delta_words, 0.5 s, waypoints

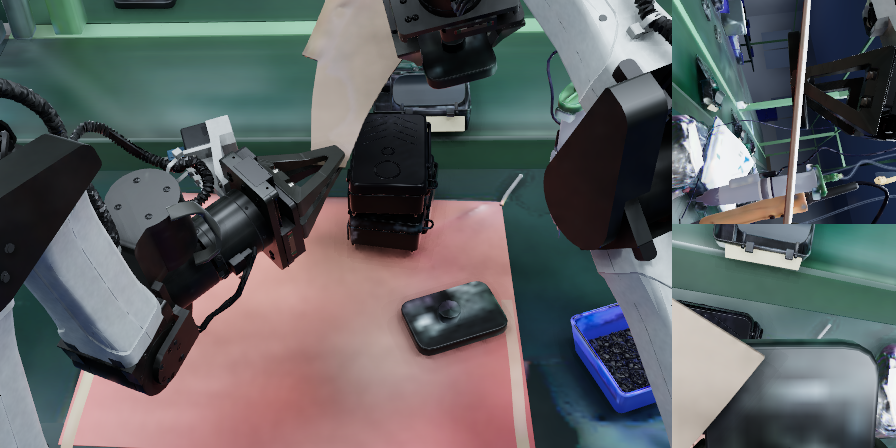R 91 471 692, 12 91 41, 98 -18 12, 65. L -25 515 584, 76 -13 64, -5 -99 -14, 4. Camera 704, -3 71 70, 100 4 0

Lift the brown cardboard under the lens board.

R left 4 down 2 near 5 tipnear 1 ccw 1 close 15 L left 3 down 9 away 5 tipnear 2 ccw 1 tipleft 1 close 4
